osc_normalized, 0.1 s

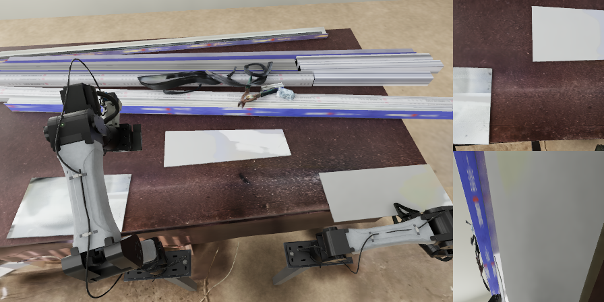R 148 -625 13, 92 16 -37, -37 -1 -93, 37. L 276 303 395, 49 -1 -87, 0 -100 1, 92. Camera -142 37 970, 53 -3 -84, -7 -100 -1

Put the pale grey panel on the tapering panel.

[0.001, 0.000, 0.042, 0.003, 0.002, 0.004, 0.69, 0.000, 0.000, 0.000, 0.000, 0.000, 0.000, -1.00]
